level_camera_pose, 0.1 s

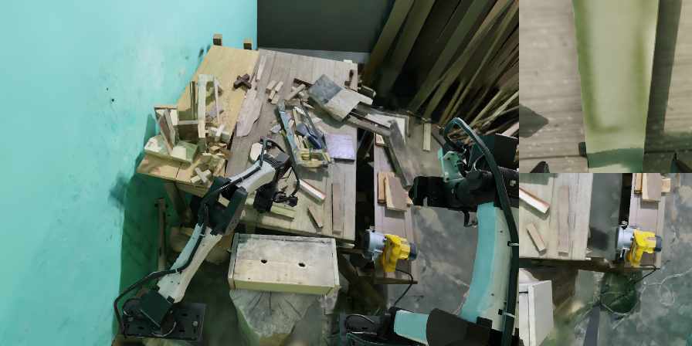R 418 629 369, 5 88 47, 100 0 -10, 92. L 30 1026 565, -8 100 2, -25 0 -97, 68. Camera 1076, 1 83 56, 100 -1 0
R604657342505588547600500490092 L507757391492600502475500403068

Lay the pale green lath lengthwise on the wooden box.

L507758391492600502475500403068
